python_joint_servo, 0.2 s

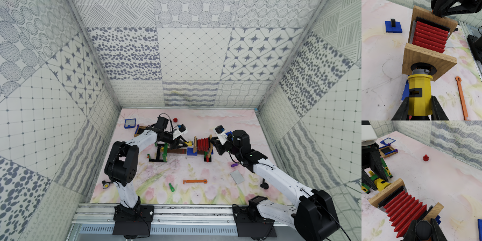R joints 22 69 43 -5 -16 -10, 330 -112 197, 65 58 -50, 67 -74 0, 17. L joints -19 105 70 -27 55 42, 338 43 140, -4 -87 -48, -96 -10 26, 27. Camera -95 65 906, 62 1 -78, 1 -100 0
right.servo_j([0.385, 1.209, 0.750, -0.081, -0.283, -0.177])
right.gripper.move(0.017)
left.servo_j([-0.329, 1.828, 1.226, -0.479, 0.965, 0.726])
left.gripper.move(0.027)

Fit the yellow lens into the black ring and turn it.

right.gripper.move(0.000)
left.servo_j([-0.336, 1.824, 1.217, -0.462, 0.960, 0.703])
left.gripper.move(0.000)
